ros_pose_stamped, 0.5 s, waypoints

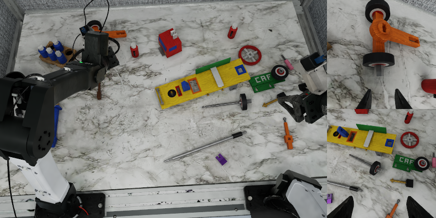R 236 -309 212, 58 33 -75, 49 -87 -1, 71. L 483 219 61, 71 7 -70, 28 -94 20, 31. Camera -24 27 790, 38 -1 -93, -5 -100 -1
right_pose: {position: {x: 0.2360, y: -0.3093, z: 0.2124}, orientation: {x: -0.904, y: -0.238, z: -0.343, w: 0.094}}
right_gripper: {position: 0.0705}
left_pose: {position: {x: 0.4834, y: 0.2186, z: 0.0612}, orientation: {x: 0.905, y: 0.172, z: 0.388, w: 0.035}}
left_gripper: {position: 0.0312}

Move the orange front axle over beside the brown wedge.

right_pose: {position: {x: 0.2360, y: -0.3092, z: 0.2124}, orientation: {x: -0.904, y: -0.238, z: -0.343, w: 0.094}}
right_gripper: {position: 0.0713}
left_pose: {position: {x: 0.5164, y: 0.2280, z: 0.0297}, orientation: {x: 0.904, y: 0.178, z: 0.389, w: 0.026}}
